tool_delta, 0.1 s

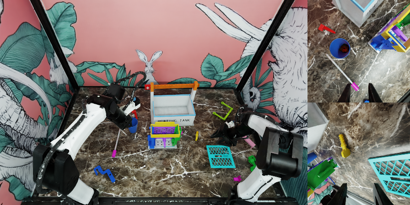R 330 804 432, -57 82 11, 67 54 -51, 40. L -113 687 450, 30 92 25, 71 -4 -71, 25. Camera 887, 1 76 64, 100 -1 0

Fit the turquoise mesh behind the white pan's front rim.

R496529492487505530501 L500500500500500500501
